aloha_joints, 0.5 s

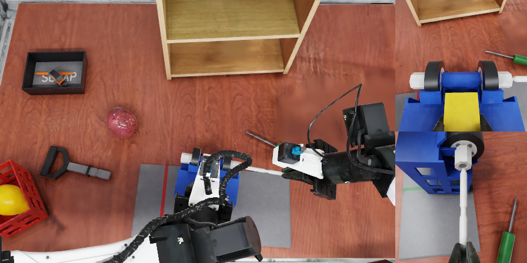R joints 9 71 47 -50 -37 -65, 221 -164 135, 12 64 -76, 99 -17 1, 7. L joints -77 89 57 -32 -47 -56, 195 0 146, 78 -13 -61, -17 -99 0, 30. Camera 22 22 855, 37 0 -93, 0 -100 0
[-1.343, 1.553, 1.002, -0.560, -0.820, -0.971, 0.32, 0.164, 1.236, 0.819, -0.864, -0.649, -1.140, 0.08]

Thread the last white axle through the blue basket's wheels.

[-1.343, 1.553, 1.002, -0.560, -0.820, -0.972, 0.00, 0.216, 1.246, 0.819, -0.803, -0.629, -1.047, 0.00]
